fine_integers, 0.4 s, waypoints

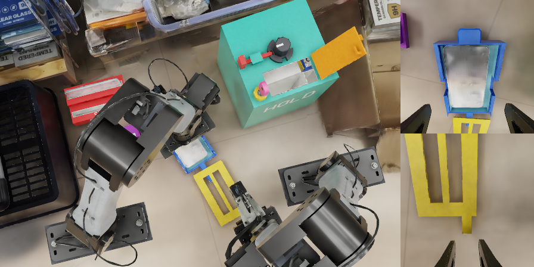R -59 -78 54, 20 5 -98, 28 -96 1, 29. L 177 33 70, -3 0 -100, 33 -94 -1, 90. Camera -8 36 1157, 16 -4 -99, -23 -97 0
-5885,-7778,5358,-30756,-4420,-3179,2948,17716,3251,6986,-30911,-5333,396,9002

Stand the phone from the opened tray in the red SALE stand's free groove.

-5899,-7753,5375,-30759,-4421,-3181,3020,17274,2981,6275,-30873,-5414,461,9023
